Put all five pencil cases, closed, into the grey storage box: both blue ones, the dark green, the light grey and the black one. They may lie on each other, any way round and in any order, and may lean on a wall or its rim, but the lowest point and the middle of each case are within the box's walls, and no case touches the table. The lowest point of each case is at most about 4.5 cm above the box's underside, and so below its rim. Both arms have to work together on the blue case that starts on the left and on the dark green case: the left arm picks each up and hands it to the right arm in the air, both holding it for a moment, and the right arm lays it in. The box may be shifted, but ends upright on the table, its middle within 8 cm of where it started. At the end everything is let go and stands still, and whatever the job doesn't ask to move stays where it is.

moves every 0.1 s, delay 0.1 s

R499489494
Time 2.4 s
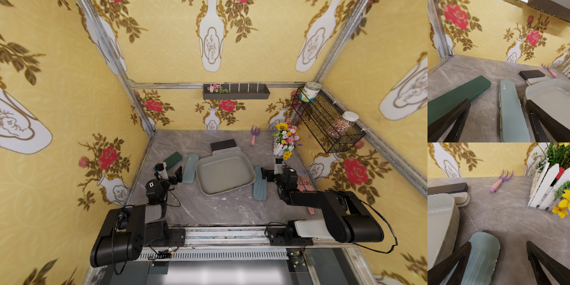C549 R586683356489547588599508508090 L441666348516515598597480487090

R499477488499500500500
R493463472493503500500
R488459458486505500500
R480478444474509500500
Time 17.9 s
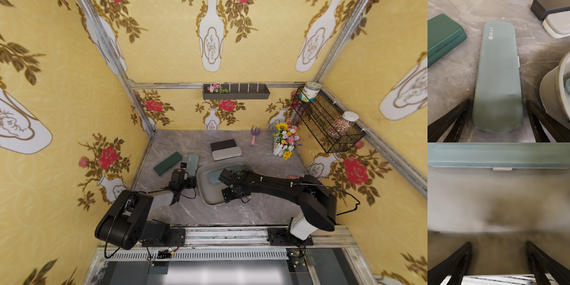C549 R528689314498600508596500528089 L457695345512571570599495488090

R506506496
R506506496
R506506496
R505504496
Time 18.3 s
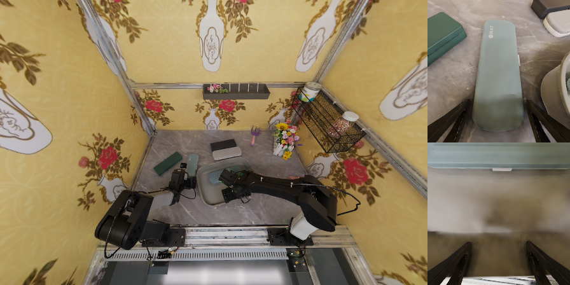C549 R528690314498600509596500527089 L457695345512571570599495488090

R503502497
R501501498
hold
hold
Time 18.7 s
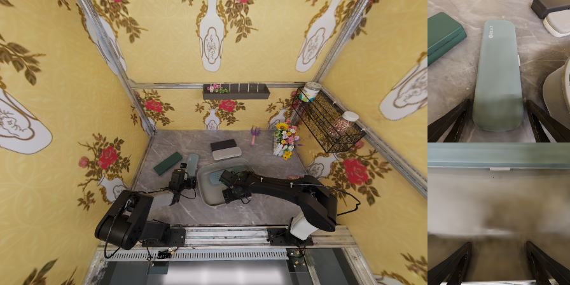C549 R529691314498600508596499527089 L457695345512571570599495488090

R499488502 L500501499500500500460
R498475505 L500501500500500500460
R500461510500496501500 L500501500500500500460
R499450516501493503500 L500501500500500500460
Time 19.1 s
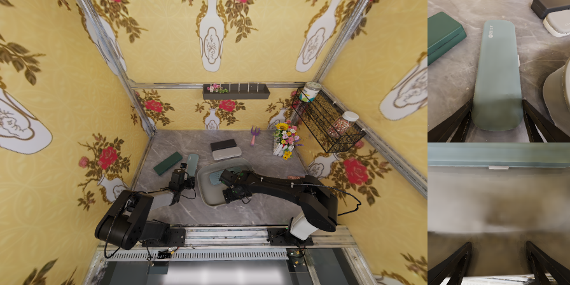C549 R529688313499600507596499527089 L457695345512571570599495488075

R510453520503480506500 L500501500500500500460
R521461521504469506500
R529471520505458507500 L499486499
R529477519506452507500 L498471499
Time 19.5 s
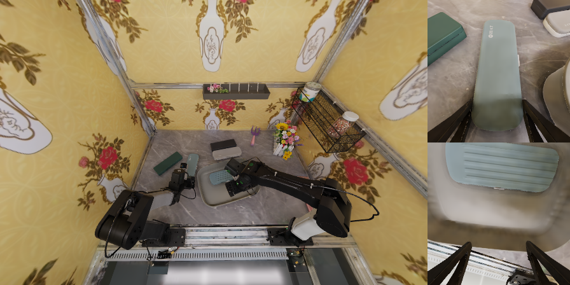C549 R532674320491599510591504541089 L457695345512571570599495488075

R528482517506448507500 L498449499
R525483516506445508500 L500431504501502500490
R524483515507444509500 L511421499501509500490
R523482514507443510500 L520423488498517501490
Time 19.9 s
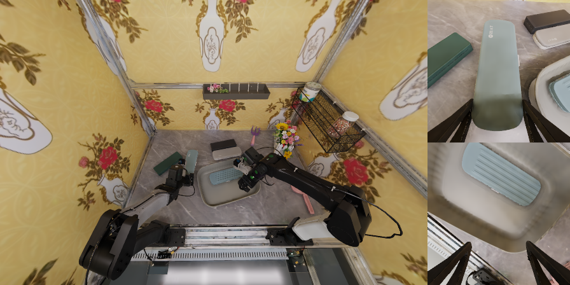C549 R543668326479597509567508574089 L458680345513569571599494487075

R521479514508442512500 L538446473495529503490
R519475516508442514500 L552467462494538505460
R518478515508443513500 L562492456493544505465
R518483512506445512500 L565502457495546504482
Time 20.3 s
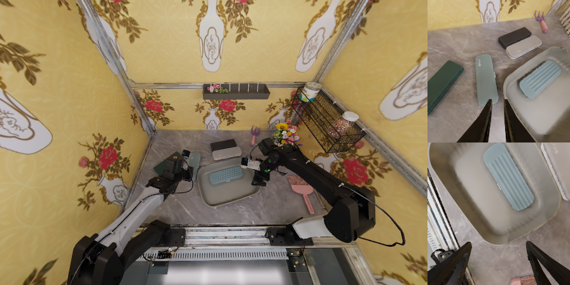C549 R553662332467595503524506597089 L470661341531568566592495462009

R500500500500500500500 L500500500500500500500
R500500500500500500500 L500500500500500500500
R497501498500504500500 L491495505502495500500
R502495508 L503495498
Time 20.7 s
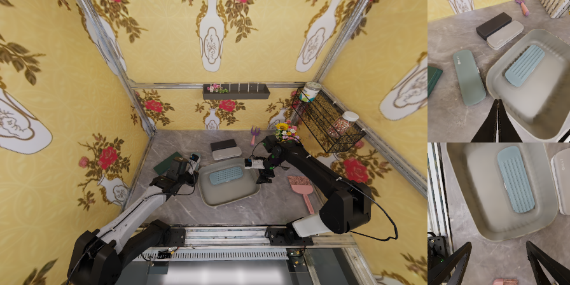C549 R556661332465594497507506600089 L476664337540572557585494448000

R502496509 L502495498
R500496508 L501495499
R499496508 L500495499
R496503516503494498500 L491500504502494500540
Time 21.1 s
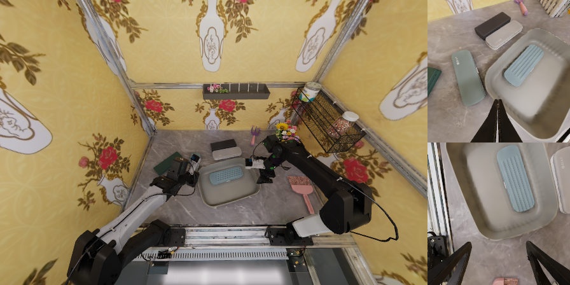C549 R556661333465594497507505600089 L477664336540572556585494448000

R492509523504488494500 L482505508503487501540
R487523532505480488500 L468514516504476502540
R483534536506474483500 L457519523505467503540
R485533533506474484500 L457515525506467503540
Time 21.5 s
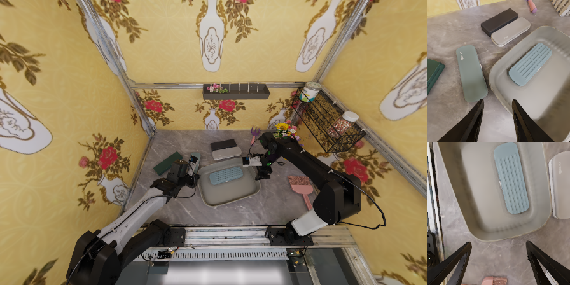C549 R554664339471596497496502600089 L473669337532573560590496457054

R490526529506478486500 L462509524507470503525
R497514518505486490500 L475501519506480501509
R500506510504491494500 L484496514506487500500
R500504504502495496500 L490494510504492500500
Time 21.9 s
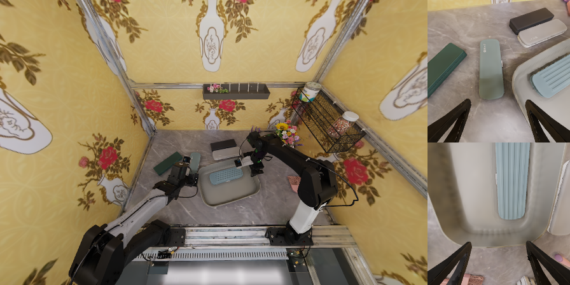C549 R550671347483598497477499597089 L464673341515572568598500479089

R500503503501497497500 L493496507503495500500
R499503502 L494497505502496501500
R498503502 L495497505502496501500
R498503501 L496498504501497501500
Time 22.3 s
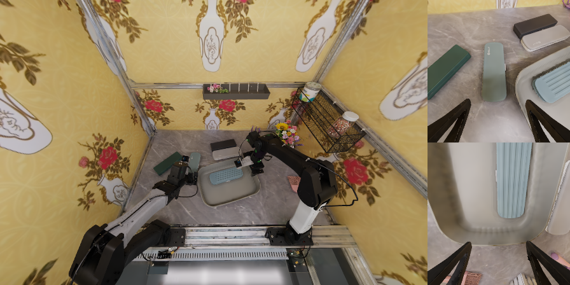C549 R550671348485599499474497597089 L462672342512570570599500483089

R499504501 L497499503
R500503500 L499499502
L500498502
L501498501
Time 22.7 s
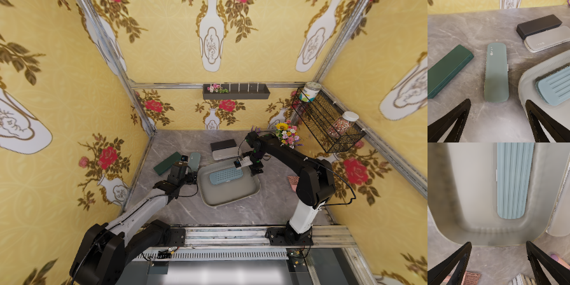C549 R550672348486599498473498596089 L461673343510570571599501485089

L501498501
L501498501
L501498501
L501498501
L501498501
L501498501
L501498501
R501512499 L501498501
R502524498499500500500
R504538495
R506547493497500499500
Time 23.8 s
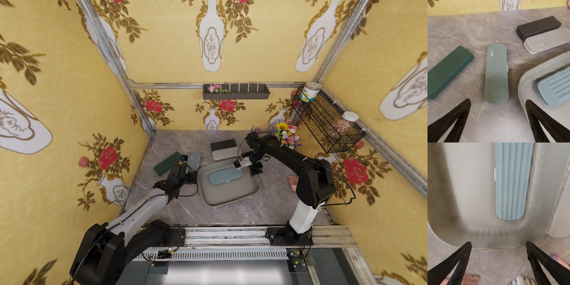C549 R550675348486599499473497596089 L461672343510570571599501486089

R511543497
R515535502
R519521506
R524511508
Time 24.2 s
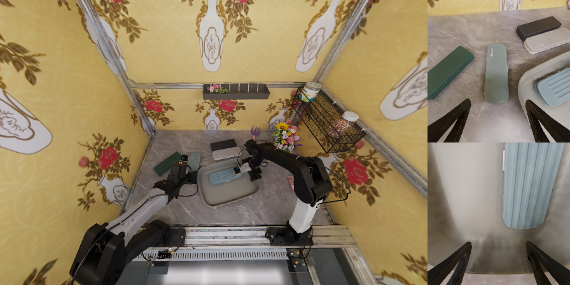C549 R552687347487599496472500596089 L461672343510570571599501486089

R524507506 L500513504
R524506502 L499526509499499499500
R518507498497499500500 L498544514
R513507496497499499500 L497556514
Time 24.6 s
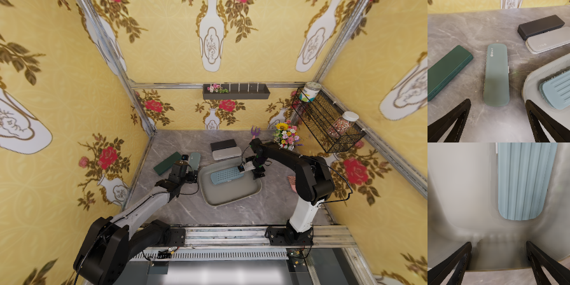C549 R558688351486599499473497596089 L461676346509571570599501487089

R508507494497499499500 L499549509
R506506493497500499500 L502533508504501498500
R506506493497500499500 L504515508507501498500
R506506493497500499500 L504511507507501498500
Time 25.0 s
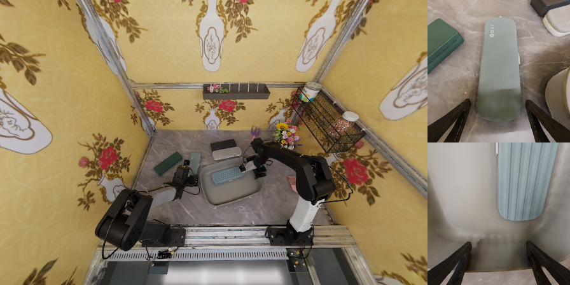C549 R559688351486599499472497596089 L460693347508574567599501488089

R506506493497500499500 L502508501504501499500
R506505494497501499500 L500506497
R504503496 L500503496
R502502498 L499504495
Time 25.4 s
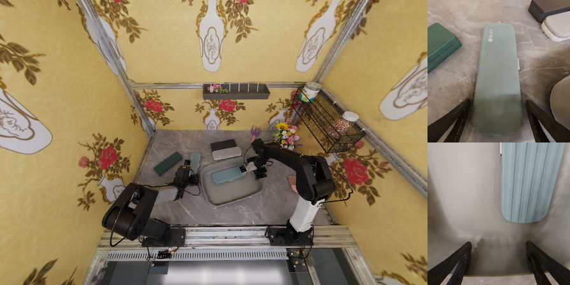C549 R560689350486599497472499596089 L461694350509571570599499488089

R501501498 L499506493
R501501498 L499507493
R501500498 L499506493
L500504496
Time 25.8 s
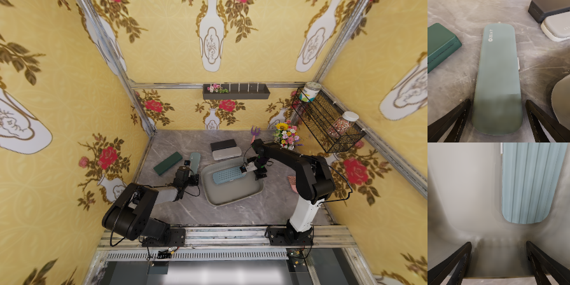C549 R560689350486599497472499596089 L461695349509570570599500488089

L500502498
hold
hold
hold
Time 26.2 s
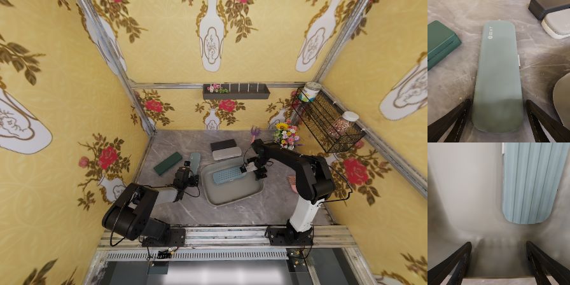C549 R561689349486599496472500596089 L461695348509571570599500487089

hold
R498486499 L500502500
R496473499 L501504500
R495453496500500502500 L500503500
R493434496502500505500 L500502500
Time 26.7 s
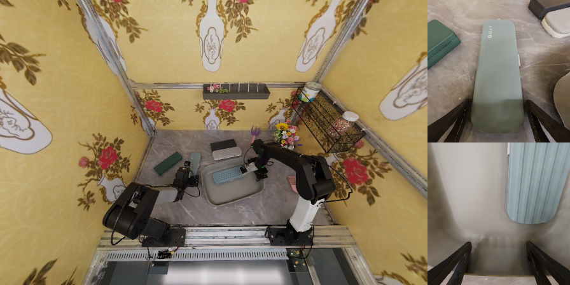C549 R561688348488599493473504596089 L461696348509571570599500487089

R501423485501500512500 L500499500501500500460
R508418471499499518500 L500499500501500500460
R511431468497499519500 L500500500500500500460
R508445470497497518500 L499500500500499500460
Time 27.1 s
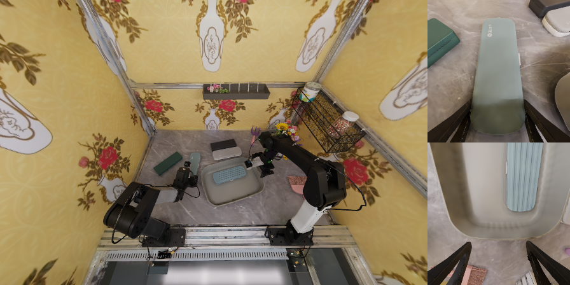C549 R564669344480598493475502597089 L461696348509571570599500487075

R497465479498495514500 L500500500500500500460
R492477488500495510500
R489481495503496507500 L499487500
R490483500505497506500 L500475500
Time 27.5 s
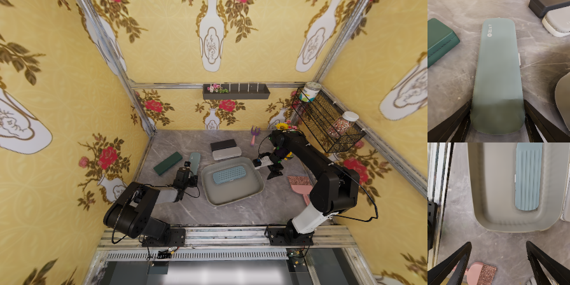C549 R567662338471595486475506597089 L461696348509571570599500487075

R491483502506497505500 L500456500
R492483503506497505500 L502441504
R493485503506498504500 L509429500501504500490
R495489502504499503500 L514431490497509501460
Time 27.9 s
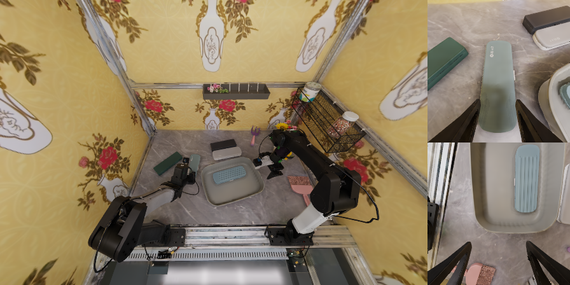C549 R566660338469594488473504596089 L461682350510568573599499487046

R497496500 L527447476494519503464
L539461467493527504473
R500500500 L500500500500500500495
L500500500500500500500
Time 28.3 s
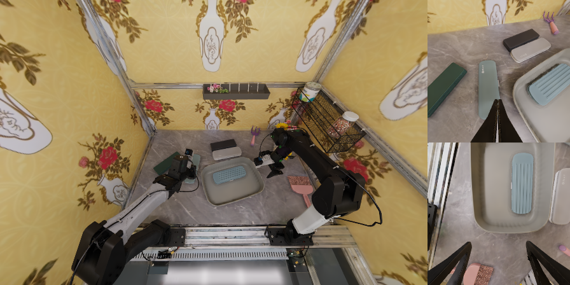C549 R565657338467594490473500596089 L470663347522566572596500471000

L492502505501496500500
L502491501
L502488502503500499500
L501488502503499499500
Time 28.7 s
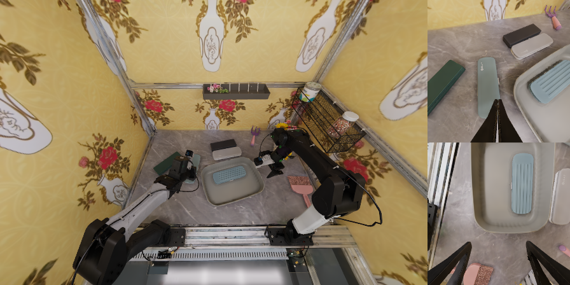C549 R565657338467594490473500596089 L468666347520568571596500473000

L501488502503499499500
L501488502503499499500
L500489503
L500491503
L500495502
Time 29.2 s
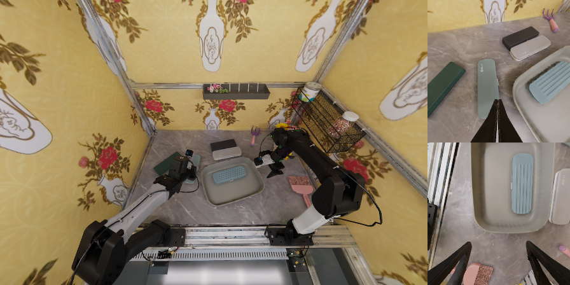C549 R565657338467594490473500596089 L469664347521566572596500473000

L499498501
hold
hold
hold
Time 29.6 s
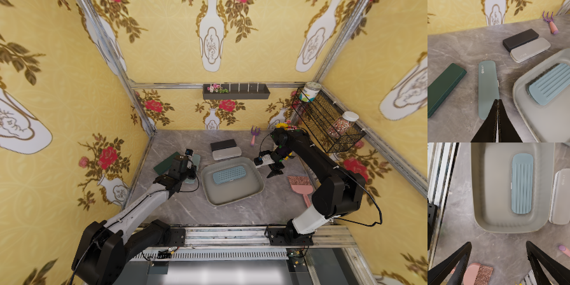C549 R565657338467594490473500596089 L469663348520565573596500473000

hold
L495508498500498499540
L491517496501495499540
L485532492502492499540
L479546488502489500540
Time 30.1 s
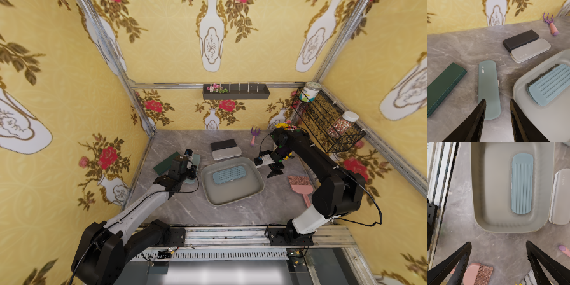C549 R565657338467594490473500596089 L468665347519565574597499475042

L479542490503489500540
L483529496505490499525
L490511503506493498509
L494503505505496498500
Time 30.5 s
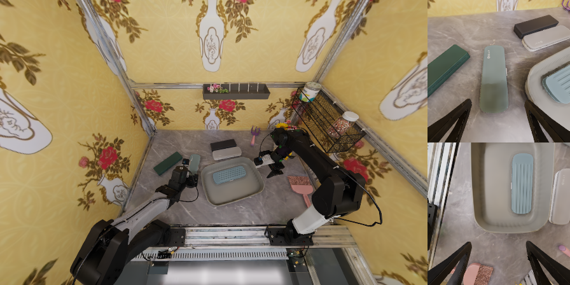C549 R565657338467594490473500596089 L463677343512565575599500484087

L496503503503497499500
L496507500
L496509498
L496511497
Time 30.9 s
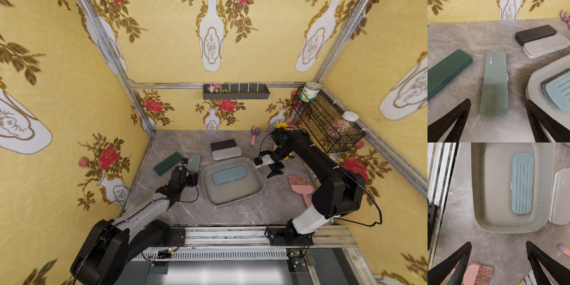C549 R565657338467594490473500596089 L462675344511561578599499486089

L496510497
L498507498
L498502500
hold
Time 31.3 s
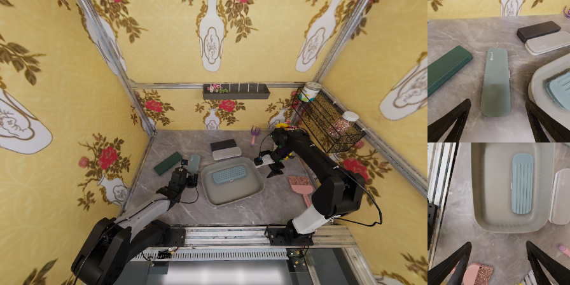C549 R565657338467594490473500596089 L461678344510562577599500487089

hold
hold
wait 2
L499511505498501501500
L498521510
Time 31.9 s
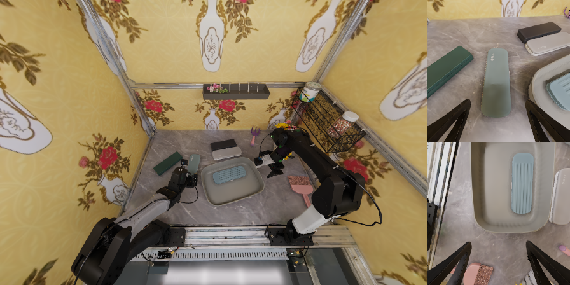C549 R566657338467594490473500596089 L461678344510562578599500488089

L498533512497501501500
L501535512
L504526511502503499500
L506516511505503498500
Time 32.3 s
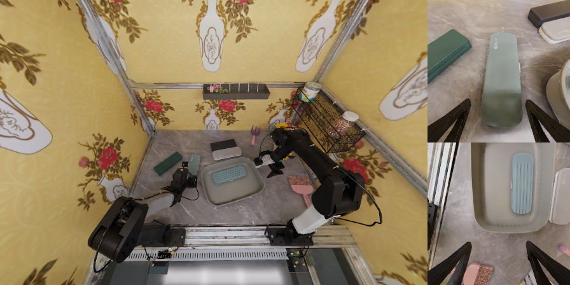C549 R566657338467594490473500596089 L459691346507568573599501490089

L506509508505503498500
L506508506504503498500
L506501506504503498500
L506497506504503498500
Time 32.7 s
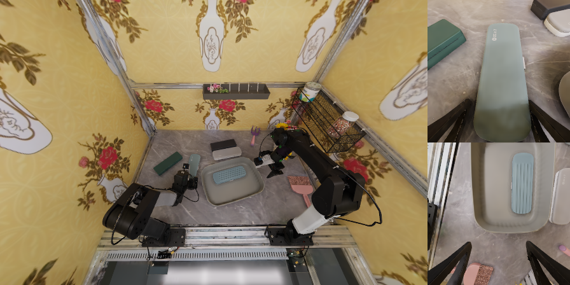C549 R566657338467594490473500596089 L459696347507567574599501489089

L504497503502503499500
L504498501
L503500500
L504500500
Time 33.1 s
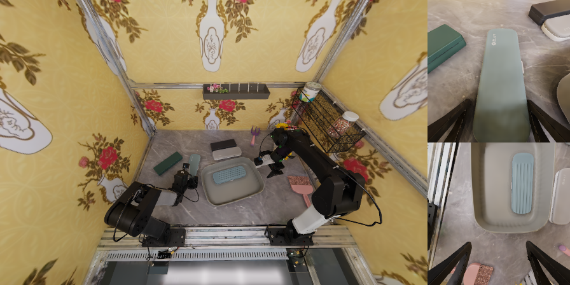C549 R566657338467594490473500596089 L459696348508565576599500489089

L503500500
L502500500
hold
hold
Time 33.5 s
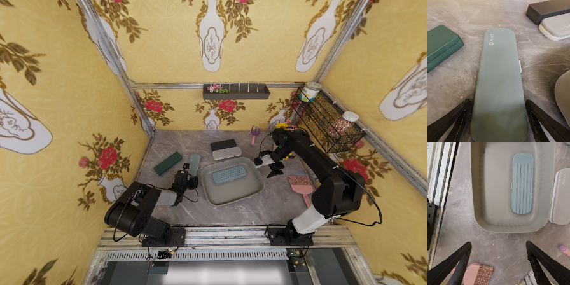C549 R566657338467594490473500596089 L460696348510565575599500487089

hold
hold
L500500500501499500460
L500501500500499500460
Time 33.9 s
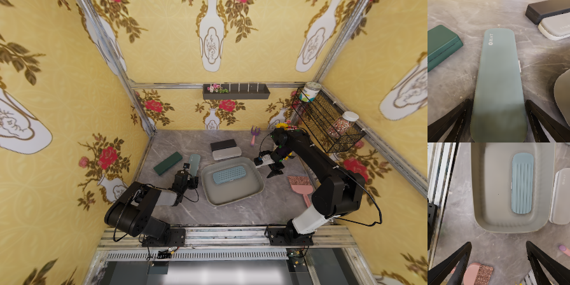C549 R566657338467594490473500596089 L460696348510565575599500486081

L500501500500499500460
L500501500500499500460
L500501500500499500460
hold
